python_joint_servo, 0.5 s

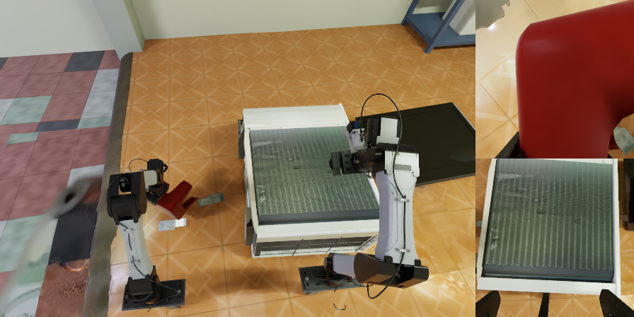R joints -12 76 99 -83 -7 -12, 274 -349 653, 51 1 -86, 2 -100 0, 92. L joints 2 132 77 -26 -17 -54, 419 371 249, 14 30 -95, 84 -53 -5, 53. Camera -130 10 1319, 56 -3 -83, -8 -100 -2
right.servo_j([-0.213, 1.321, 1.728, -1.454, -0.116, -0.202])
right.gripper.move(0.092)
left.servo_j([0.032, 2.304, 1.338, -0.450, -0.293, -0.947])
left.gripper.move(0.053)

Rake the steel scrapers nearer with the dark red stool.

left.servo_j([0.014, 2.377, 1.510, -0.504, -0.330, -0.499])
left.gripper.move(0.015)
